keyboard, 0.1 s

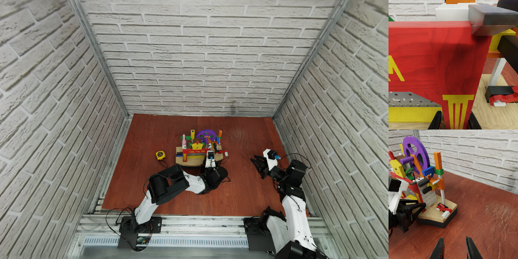R 316 705 370, -62 22 75, 77 0 63, 25. L 95 828 442, -4 24 97, 100 0 4, 26. Camera 915, 1 79 62, 100 -2 0

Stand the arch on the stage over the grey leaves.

L> x1
